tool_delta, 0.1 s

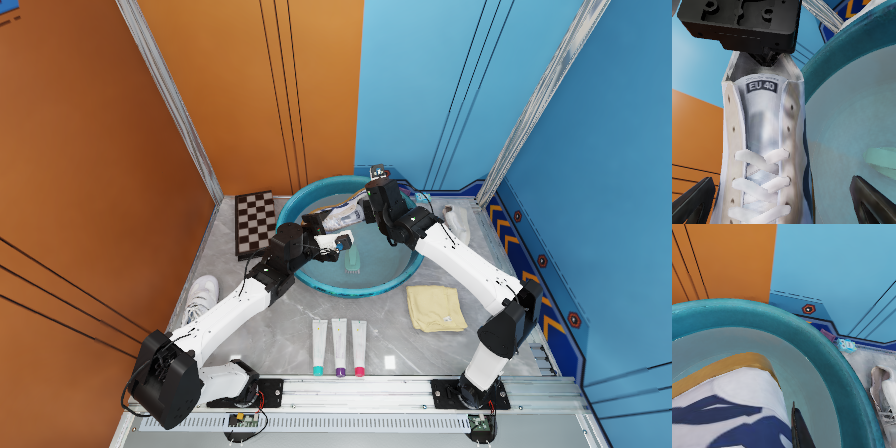R 121 569 563, 0 46 89, 98 -16 9, 14. L -7 598 482, 61 20 77, 32 82 -47, 93. Camera 882, 0 77 64, 100 0 0

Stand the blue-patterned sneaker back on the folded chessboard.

R501497499501500500486 L501486512503504502501
